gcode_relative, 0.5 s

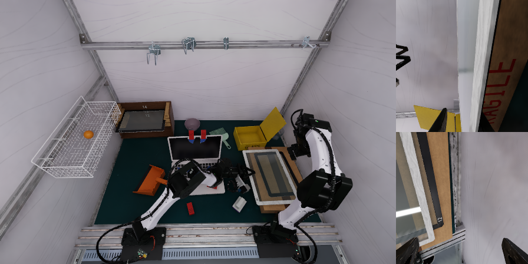R 284 -474 223, -2 -46 -89, -1 -89 46, 92. L 283 -253 65, 3 -99 -11, 0 11 -99, 33. Camera -134 52 890, 66 0 -75, -1 -100 0

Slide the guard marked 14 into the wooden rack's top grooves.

T2 G91 G1 X-0.2 Y0.4 Z1.4 A-0.3 B0.1 C0.0 S0.0
